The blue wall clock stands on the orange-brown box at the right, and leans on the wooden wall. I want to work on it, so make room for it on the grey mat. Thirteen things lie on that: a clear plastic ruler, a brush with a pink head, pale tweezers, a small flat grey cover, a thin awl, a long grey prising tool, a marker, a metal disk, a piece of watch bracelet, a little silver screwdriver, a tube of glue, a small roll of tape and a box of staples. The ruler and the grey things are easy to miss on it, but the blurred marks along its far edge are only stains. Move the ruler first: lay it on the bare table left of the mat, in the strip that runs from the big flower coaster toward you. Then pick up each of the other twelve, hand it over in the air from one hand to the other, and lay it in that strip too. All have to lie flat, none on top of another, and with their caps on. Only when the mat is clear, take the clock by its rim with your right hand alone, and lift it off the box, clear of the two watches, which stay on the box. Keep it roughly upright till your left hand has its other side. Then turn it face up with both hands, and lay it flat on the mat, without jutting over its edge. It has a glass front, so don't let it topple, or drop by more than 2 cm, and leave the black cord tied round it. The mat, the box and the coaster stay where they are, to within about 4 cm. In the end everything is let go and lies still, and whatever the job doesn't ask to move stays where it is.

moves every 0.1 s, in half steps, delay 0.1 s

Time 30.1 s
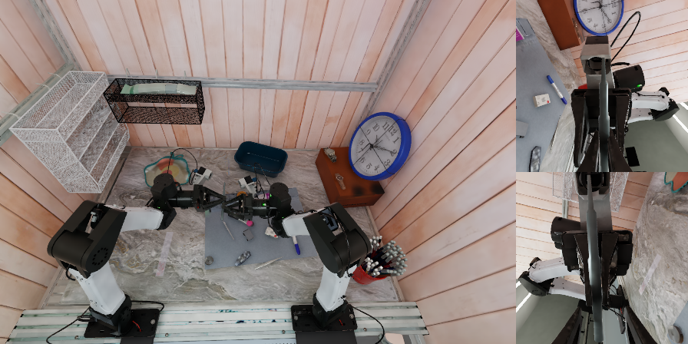C551 R477668344400502498501598521040 L479664351600501503502403476008

R540494499 L453500497
R578498497504510493500 L418506489498488508500
R605496495504520487500 L387512480496474515500
R618498488504528472500 L373516464496462530500
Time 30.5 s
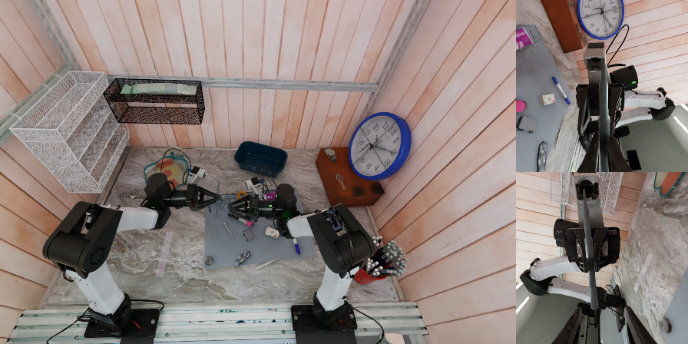C551 R490668345401506508507597522040 L466663352599504514508403476008

R619512484501534461500 L375526458495454540500
R618542480492534448500 L378552453488452551500
R621572478482536439500 L377584448475452557500
R620596474476532424500 L377608442465454571500
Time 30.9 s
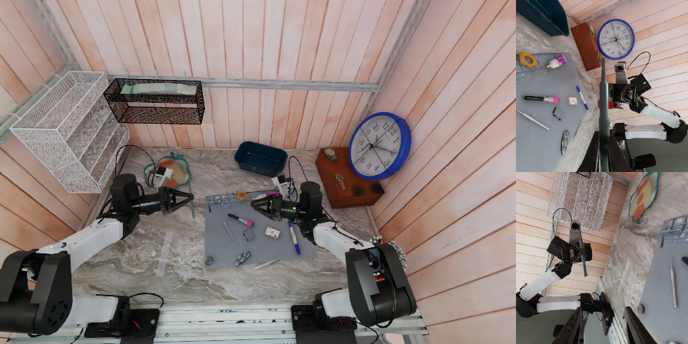C551 R507667345406522527529593524040 L448660349591519538530408474008

R619596470474528416500 L379616434459458580500
R618592465474518403500 L381608429457468592500
R622594458472512394500 L380600424454476601500
R620604453467500389500 L380604418447490605500
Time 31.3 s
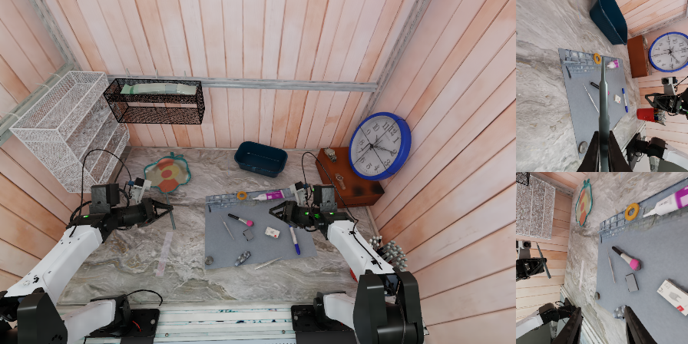C551 R524678344429560536567573510040 L431672344564558550568427497008

R618614451462492387500 L378610411438498607500
R602620454453482389500 L381618408429512602500
R587616456450472392500 L385622407421522600500
R562588466456468408500 L399626409424528582500
